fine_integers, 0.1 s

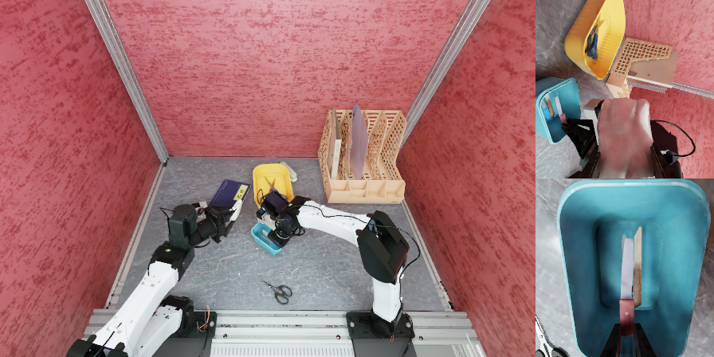R 263 7 66, 9 16 -98, 78 -62 -3, 10. L 279 160 216, 68 -67 -31, 35 -8 93, 37. Camera -125 58 885, 64 -1 -77, 0 -100 2
26284,686,6625,-27299,-13177,-2232,1018,27924,15954,21603,16855,9015,4092,3685

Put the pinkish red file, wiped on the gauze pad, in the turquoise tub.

26746,730,4564,-27549,-13228,-2287,0,27922,15953,21604,16855,9014,4091,0
